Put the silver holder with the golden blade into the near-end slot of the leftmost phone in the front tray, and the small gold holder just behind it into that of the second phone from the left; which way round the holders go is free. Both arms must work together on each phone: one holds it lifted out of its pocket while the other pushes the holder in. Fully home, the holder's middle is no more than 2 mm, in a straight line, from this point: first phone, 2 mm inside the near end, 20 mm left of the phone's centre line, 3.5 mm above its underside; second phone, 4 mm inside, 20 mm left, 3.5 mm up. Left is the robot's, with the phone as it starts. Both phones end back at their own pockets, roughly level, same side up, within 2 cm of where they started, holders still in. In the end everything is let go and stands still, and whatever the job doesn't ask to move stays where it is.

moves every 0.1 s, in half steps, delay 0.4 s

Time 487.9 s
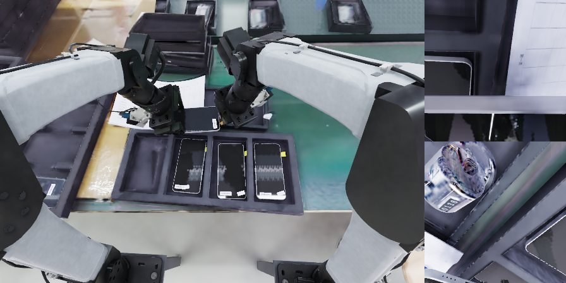C561 R505618329475596513551524417011 L476618331539590517492485598076

R493498496
R500500500500500500490
R500500500
hold
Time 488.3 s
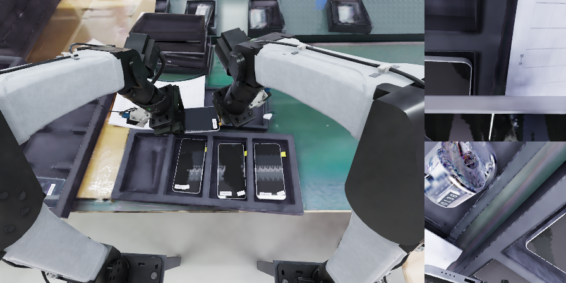C561 R504618329475596513552524418011 L476618331539590517492485598076

hold
R495498501501500503490
R488496505500498507490
R488496505500498507490
R491498504
R494500503
R496502502
R498504503
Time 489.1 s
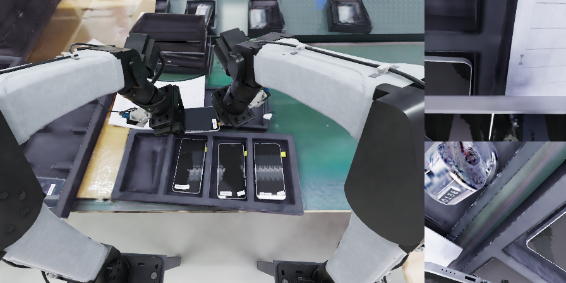C561 R503617329474596513552525418011 L476618331539590517492485598076

R498504503
R500508500
R500510500
R501510498
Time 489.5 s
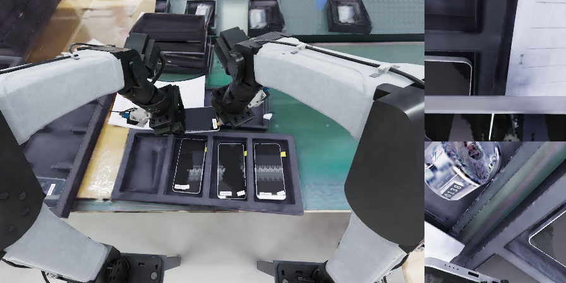C561 R502617329473595513552526418011 L476618331539590517492485598076

R502512497497500498490
R502514497
R502516497
R502518497
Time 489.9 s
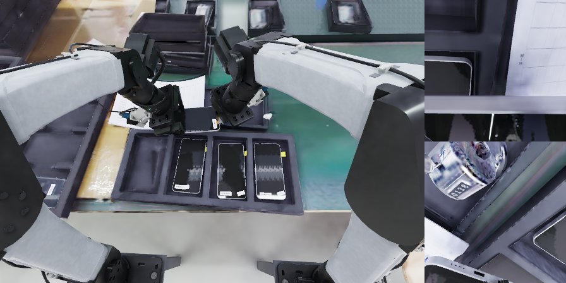C561 R502617329472595514551527419011 L476618331539590517492485598076

R502518497
R503520495
R503522495495500497490
R503522495495500497490
R503524495493500496490
R503522495495500497490
R503524495495500497490
R504524493493500496490
R504526493493500496490
R504526493493500496490
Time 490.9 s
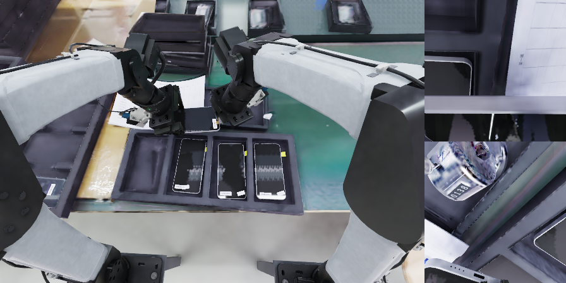C561 R502618329472595513551527418011 L476618331539591517492485598076

R500500500500500500490
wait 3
R507502504501502498490
R513502505502504497490
R513502505
R517502507500504496490
R522502510501506494490
R522502510501506494490
R524502511502506492490
R530504513503506490490
R529504514503506490490
R528504512502506492490
R528504512502506492490
R526504511502506492490
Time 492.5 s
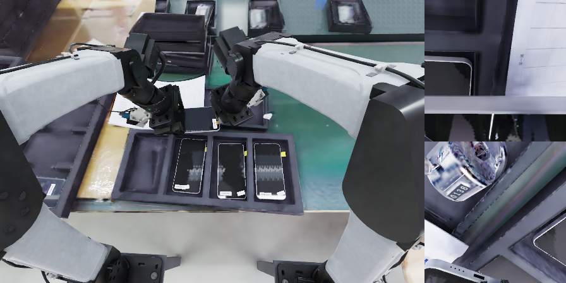C561 R502618330473595513551526418011 L476618331539590517492485598076

R526504511502506492490
R526504511502506492490
R521504508501506494490
R518504506501504494490
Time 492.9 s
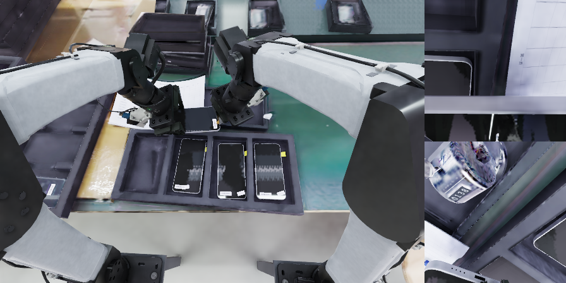C561 R502618330473595514551526418011 L476618331539590517492485598076

R513504505501504494490
R508502502
R495502497
R490500494
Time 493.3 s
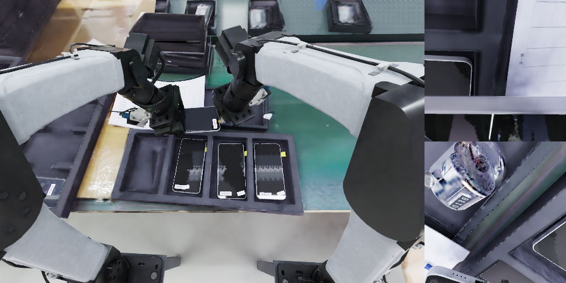C561 R504618331475596515550526418011 L476618331539590517492485598076

R490500494
R490500494
R491500495
R493500496
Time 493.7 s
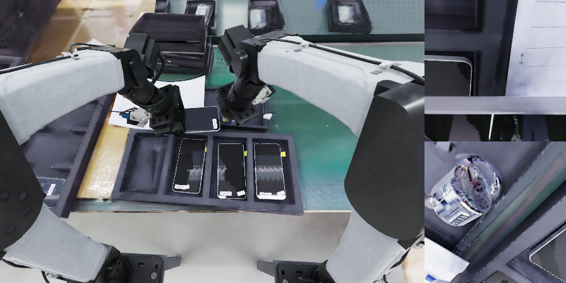C561 R507618332478596516549525417011 L476618331539590517492485598076

R495500497
R497500498
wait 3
R502478501502498504490
R506456501506498506490
R507442504511498509490
R507428511519496511490
R511426513521496512490
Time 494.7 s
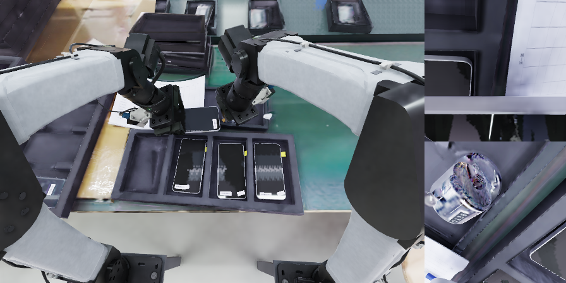C561 R506618331478596515550525417011 L476618331539590517492485598076

R511436509522496510490
R502454504517496507490
R498468496511496504490
R494484490505496503490
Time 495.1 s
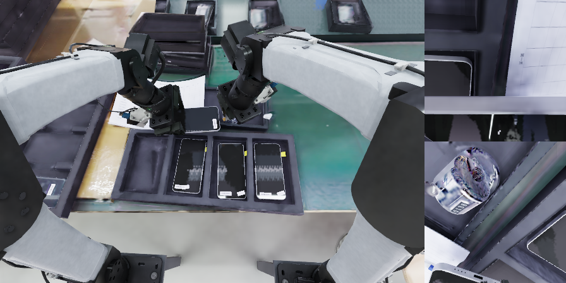C561 R507612331474595517549528417011 L476618331539590517492485598076

R491488488505496503490
R493488489505498503490
R495488488
R495488488
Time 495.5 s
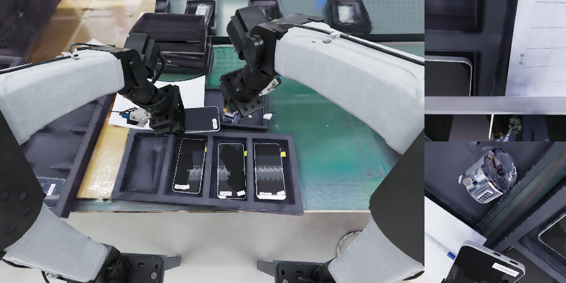C561 R507608332471593523548534419011 L476618331539590517492485598076

R497488489
R497490489
R497490489
R497490494
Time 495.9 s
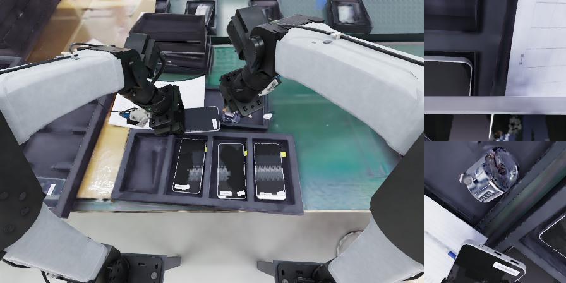C561 R507607332471593523547535419011 L476618331539590517492485598076

R498494496
hold
hold
hold
hold
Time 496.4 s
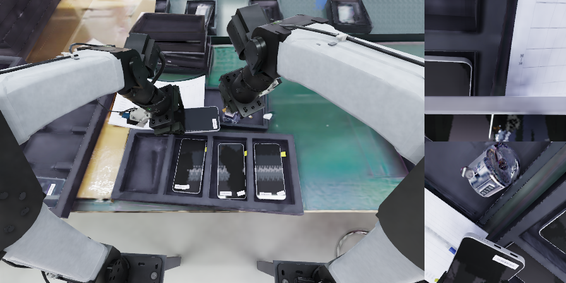C561 R506606331470592525548537420011 L476618331539590517492485598076

hold
R503520499495500497490
R505536499490500494490
R505544499488500493490
R505554499486500492490
R505558499483500493490
R505558499485500494490
R505552499486500492490
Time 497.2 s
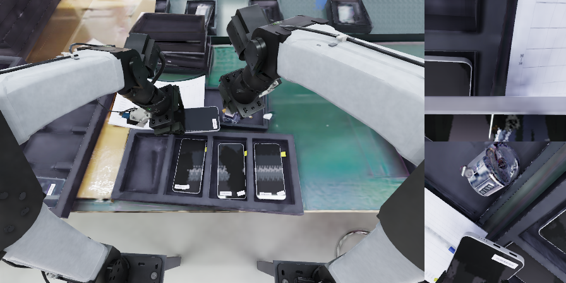C561 R506607331470592524548536420011 L476618331539590517492485598076

R505548499488500493490
R504542500490500494490
R503542499490500494490
R503544499490500494490
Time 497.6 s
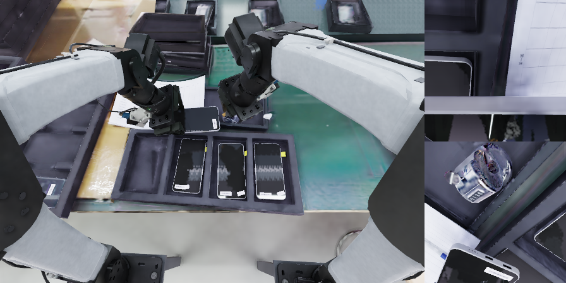C561 R506611331472594520549532419011 L476618331539590517492485598076

R501544498490500494490
R501538498491500495490
R501534498491500495490
R503532499491500495490
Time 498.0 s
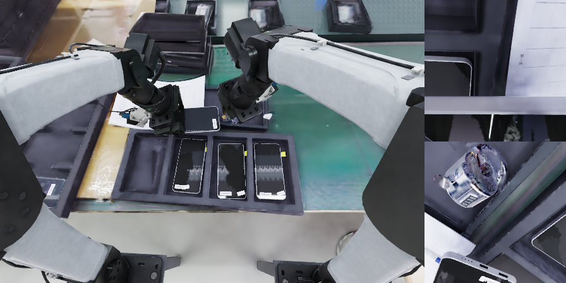C561 R506613331472594518549530418011 L476618331539590517492485598076

R503532499491500495490
R503530499493500496490
R503528499493500496490
R503522499495500497490
R502514501
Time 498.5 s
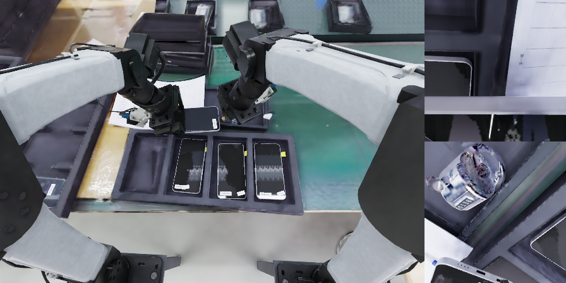C561 R506615331473595517549529418011 L476618331539590517492485598076

R500504500
hold
hold
R497498498
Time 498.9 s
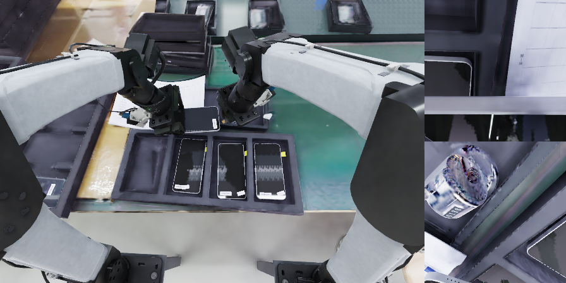C561 R506618330474595514549526417011 L476618331539590517492485598076

R495498497500498500490
R493498496
R490496497
R490496497500496500490
R500500500500500500490
R500500500
hold
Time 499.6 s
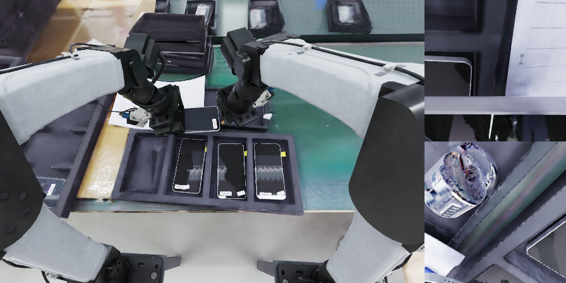C561 R505618330474595514550526417011 L476618331539590517492485598076

hold
R500494500502500501490
R498488499502500504490
R496484500
R496482500
R496480500504500505490
R494478499503500506490
R494476499503498506490
R494474499505500507490
R496472500506500506490
R497470501506500506490
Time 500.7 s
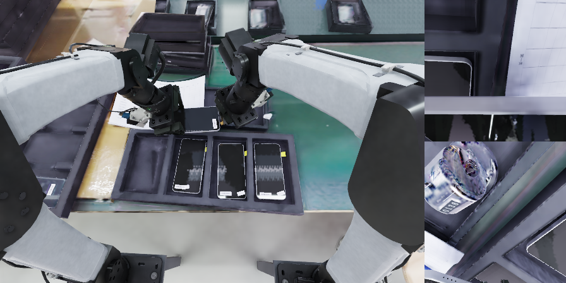C561 R505618329474595514551526418011 L476618331539590517492485598076

R497468501507500504490
R497466501509500505490
R497464501509500505490
R499462502509500505490
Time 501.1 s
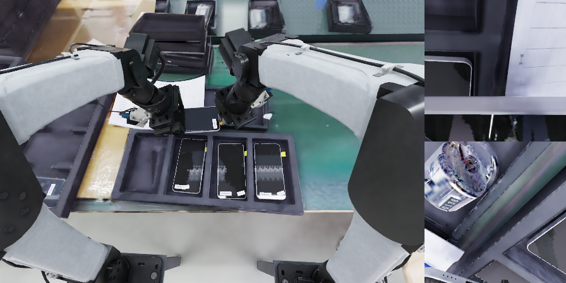C561 R504618329473595513551526418011 L476618331539590517492485598076

R499460502509500505490
R497460501510500506490
R496458502510500506490
R497458501510500506490
R497462501509500505490
R497462501509500505490
R497462501509500505490
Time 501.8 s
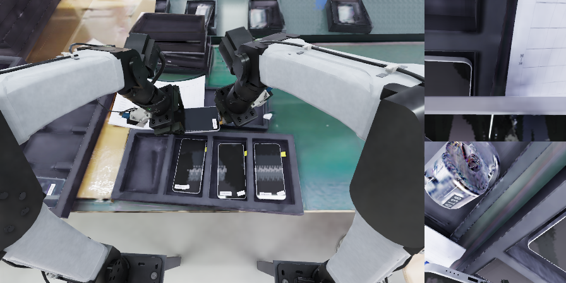C561 R504617329472595514550527418011 L476618331539590517492485598076

R497460501509500505490
R497458501510500506490
R497458501510500506490
R497458501510500506490
R497462501509500505490
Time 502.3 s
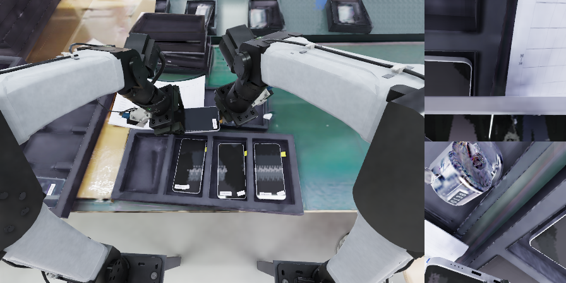C561 R504616329472595515550528418011 L476618331539590517492485598076

R497466501509500505490
R497468501507500504490
R497468501507500504490
R497468501507500504490
